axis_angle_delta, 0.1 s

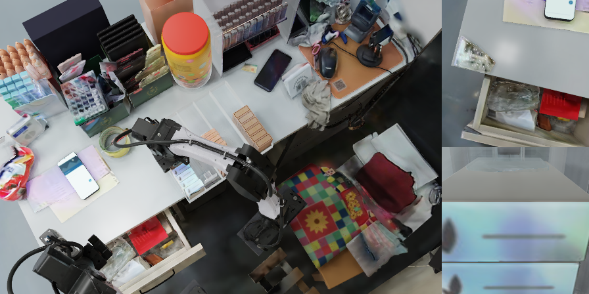R 334 -108 95, -1 -2 -100, -19 -98 2, 54. L 276 245 298, 47 -2 -88, -1 -100 1, 92. Camera 3 46 1442, 19 -20 -96, -72 -70 1

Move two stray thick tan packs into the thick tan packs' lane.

right position: 0.7 0.7 0.0; rotation: 0.83 0.04 -0.55 0.9; gripper: 1.4
left position: 0.0 0.0 0.0; rotation: -0.08 -0.99 -0.08 0.1
